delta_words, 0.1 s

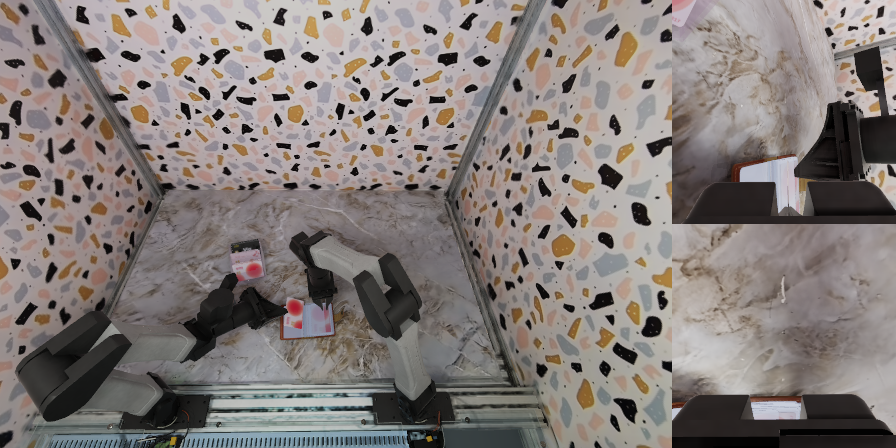R -15 844 380, 7 100 0, 99 -7 14, 9. L -129 810 347, 71 40 59, 47 -88 3, 0. Camera 870, 2 77 64, 100 -2 0

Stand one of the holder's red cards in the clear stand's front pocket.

R right 2 down 2 near 2 tipaway 0 close 1 L left 15 down 1 near 16 tipnear 3 cw 2 tipleft 3 close 1
